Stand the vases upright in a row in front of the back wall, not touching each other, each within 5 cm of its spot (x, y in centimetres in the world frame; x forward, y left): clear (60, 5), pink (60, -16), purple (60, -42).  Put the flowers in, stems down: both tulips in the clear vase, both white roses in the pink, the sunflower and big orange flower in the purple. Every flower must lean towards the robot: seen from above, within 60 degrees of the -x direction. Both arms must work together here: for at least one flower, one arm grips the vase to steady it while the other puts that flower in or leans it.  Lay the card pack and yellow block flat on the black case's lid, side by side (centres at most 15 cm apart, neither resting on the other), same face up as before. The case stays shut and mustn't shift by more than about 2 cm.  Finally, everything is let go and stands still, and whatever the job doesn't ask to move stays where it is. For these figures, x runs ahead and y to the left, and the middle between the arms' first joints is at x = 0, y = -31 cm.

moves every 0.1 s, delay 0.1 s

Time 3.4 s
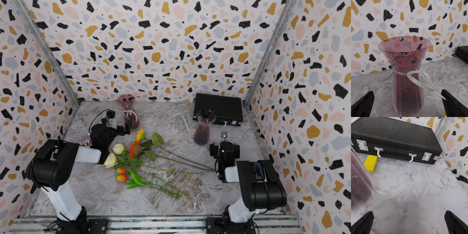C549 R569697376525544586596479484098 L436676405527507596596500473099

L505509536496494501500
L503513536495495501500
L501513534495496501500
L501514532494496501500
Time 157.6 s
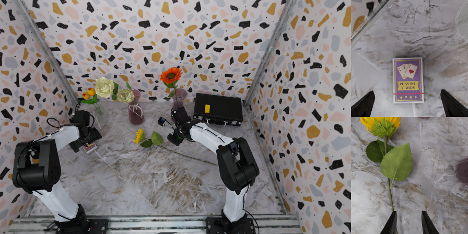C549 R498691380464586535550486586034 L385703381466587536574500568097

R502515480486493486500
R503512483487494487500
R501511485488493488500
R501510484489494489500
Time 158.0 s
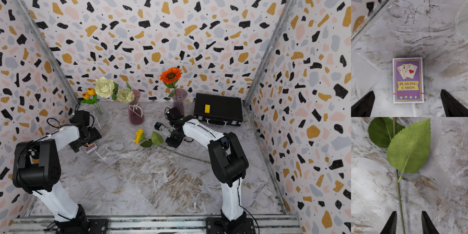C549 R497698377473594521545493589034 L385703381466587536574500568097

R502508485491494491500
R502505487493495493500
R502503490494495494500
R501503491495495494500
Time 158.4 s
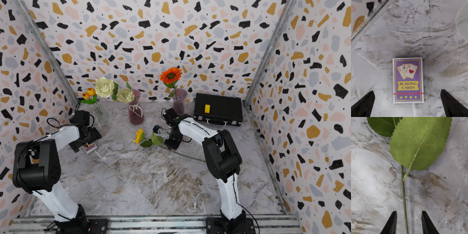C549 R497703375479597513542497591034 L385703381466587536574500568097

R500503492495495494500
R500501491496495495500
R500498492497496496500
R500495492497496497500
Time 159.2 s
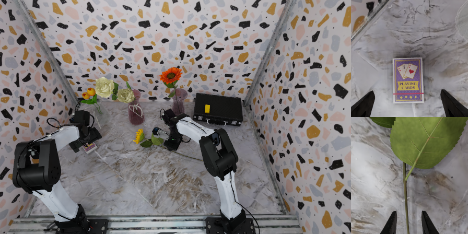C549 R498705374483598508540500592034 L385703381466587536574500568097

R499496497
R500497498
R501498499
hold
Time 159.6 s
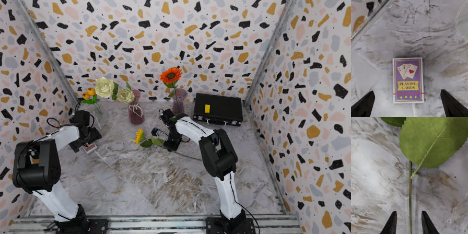C549 R497704372484599506538500593034 L385703381466587536574500568097

hold
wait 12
R500509501
R500518501
R501525500
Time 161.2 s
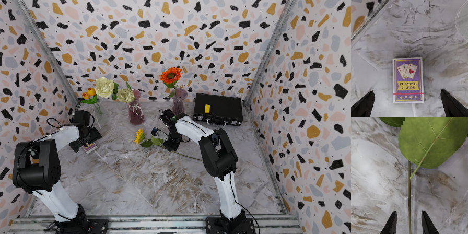C549 R497705373484598507538499593034 L385703381466587536574500568097

R501529499
R501531500
R501534500
R502530498497500499500
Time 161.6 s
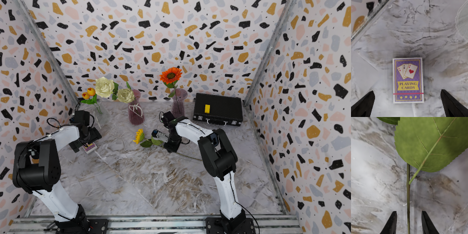C549 R497709373483598509538498593034 L385703381466587536574500568097

R502524497497500498500
R502518497497500498500
R502515497497500499500
R503515496497500498466
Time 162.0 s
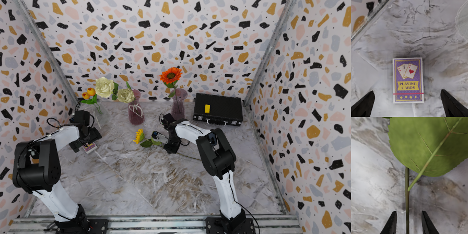C549 R497712374482598509538498593034 L385703381466587536574500568097

R503515496496500498466
R503514495496500498487
R504512495497500498500
R504512495497500498500
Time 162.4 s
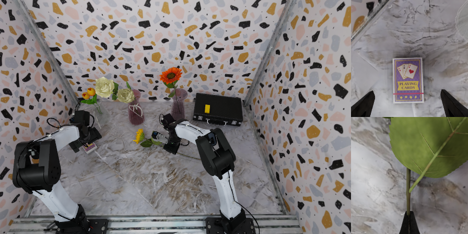C549 R497713374482598509538498593001 L385703381466587536574500568097

R504512495497500498500
R503512495497500498500
R504496495497500498500
R503480495497500498500
R504468495499500501500
R505458495503499505500
R510445495509497512500
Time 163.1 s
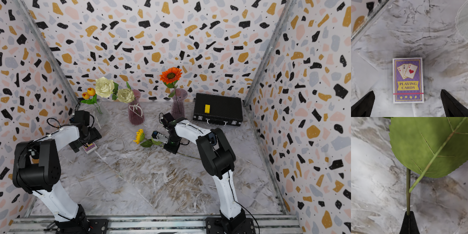C549 R497711373484598507538499593001 L385703381466587536574500568097

R513431493515495518500
R519424494518493523500
R520423497520492525500
R520426496520490525500
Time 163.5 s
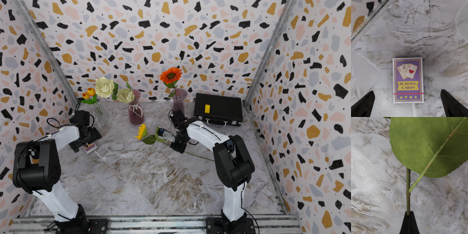C549 R504695369471594516536495593001 L385703381466587536574500568097

R520429492519489525500
R518430490519488524500
R517431489520488525500
R514431490520489525500
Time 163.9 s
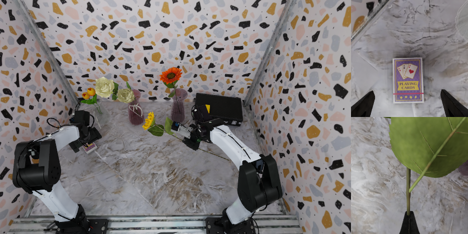C549 R514676367451582529533487593001 L385703381466587536574500568097

R512432491521490525500
R508431495521492525500
R506431497521493525500
R504429503521494525500
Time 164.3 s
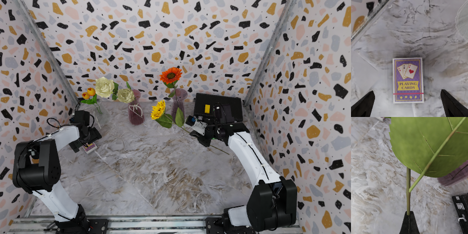C549 R521659366435564540534478591001 L385703381466587536574500568097

R503427507521495525500
R501424513521497526500
R501419518521498526500
R500413524521499526500
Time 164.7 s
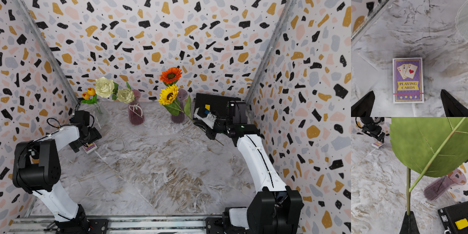C549 R524644370423542549540472587001 L385703381466587536574500568097

R499429517517499520500
R499426522517500519500
R500425528515501520500
R501417537516502522500
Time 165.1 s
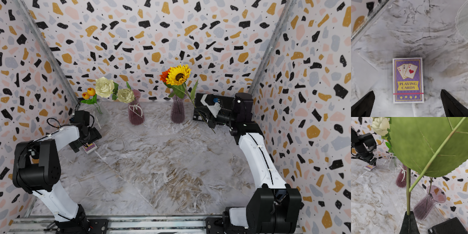C549 R524629378418520554548471583001 L385703381466587536574500568097

R502431525514501517500
R501430525513502517500
R499427528513502518500
R495420539513503520500
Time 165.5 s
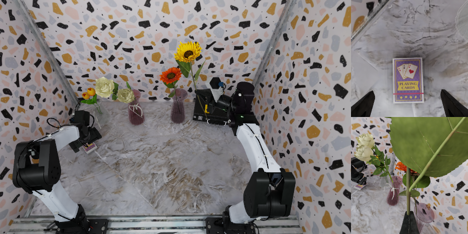C549 R524615390418503557554474580001 L385703381466587536574500568097

R493422543511505522500
R487433537508505521500
R486442529506505519500
R488451522505505517500
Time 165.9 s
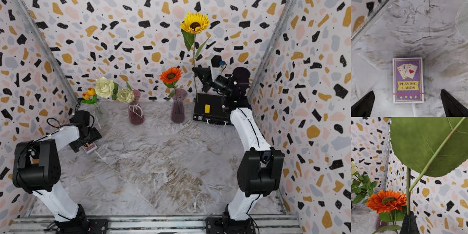C549 R520599405420485559561479577001 L385703381466587536574500568097

R492457518504505514500
R497466510504504511500
R497472506503504509500
R495476504503504508500
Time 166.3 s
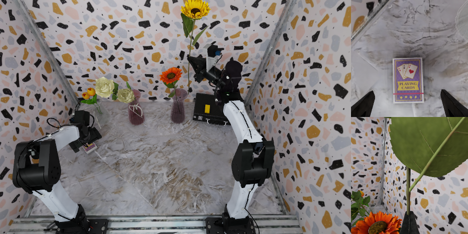C549 R516593412424477561564486575001 L385703381466587536574500568097

R492476504504504508500
R493477503504504507500
R495478503504504507500
R497477502504504507500
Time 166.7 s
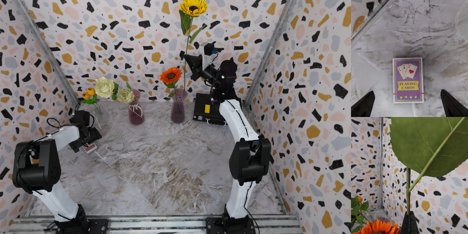C549 R513593415426475563566491575001 L385703381466587536574500568097

R498477501505503506500
R497477501505503506500
R498477499505503505500
R500477497505502505500
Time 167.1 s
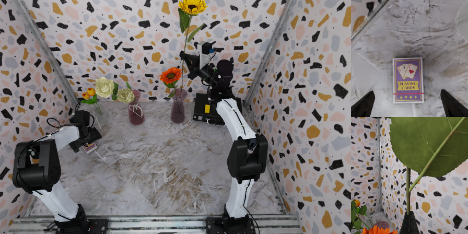C549 R511593417428474564568494574001 L385703381466587536574500568097

R502477495506502504500
R503478495506502504500
R503478495506502503500
R503478495506502503500
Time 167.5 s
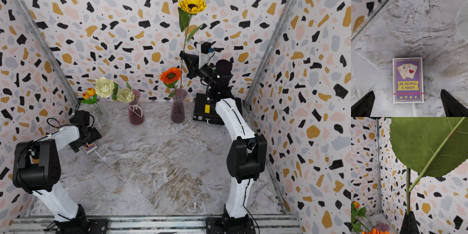C549 R510592417429473565568495573001 L385703381466587536574500568097

R502481495505501503500
R501487496504501502500
R500494498
R500498499
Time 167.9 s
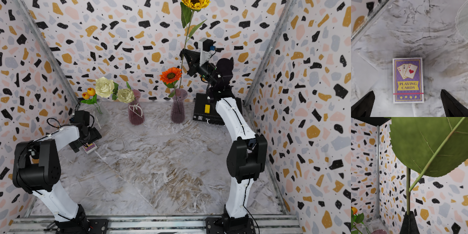C549 R511588416430468564569493572001 L385703381466587536574500568097

hold
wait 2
R500514502 L499509501
R499529504 L497518503
R499530504 L498518503
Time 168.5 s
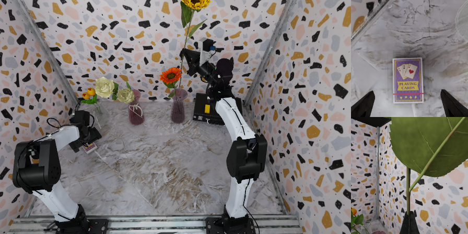C549 R511588416430467564569492571001 L385703382466587537574500568097

R499538506 L498521501
R499537505 L497519502
R499538506 L497517503
R499545508 L496518502
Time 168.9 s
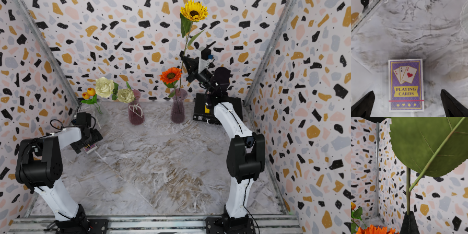C549 R511598417430468564569493572001 L385708383466587536574500568097

R499548509 L496519501
R500545508 L497517501
R500547508 L498513501
R500547507 L499509500
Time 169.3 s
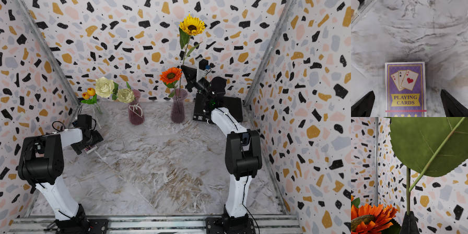C549 R510610420430468564569493572001 L384712383466587536573500568097

R500542506 L499506499
R500546507 L499506498
R500547506 L499506497
R501544505 L499506497
